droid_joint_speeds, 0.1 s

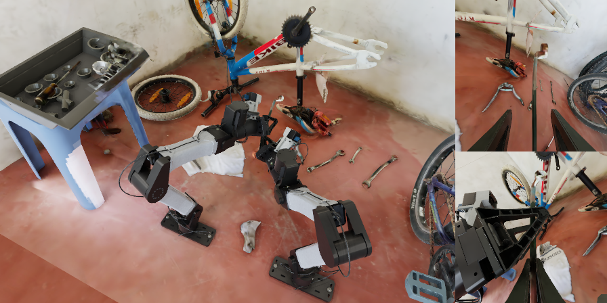R joints 42 70 30 42 3 42, 299 52 259, 77 64 3, 48 -55 -68, 9. L joints -20 64 49 0 5 -29, 364 62 283, 87 -41 -26, -25 -84 49, 54. Camera -431 -162 983, 62 30 -72, 43 -90 -1

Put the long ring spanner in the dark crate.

[0.00, 0.00, 0.00, 0.00, 0.00, 0.00, 1.00, 0.00, 0.00, 0.00, 0.00, 0.00, 0.00, 0.41]
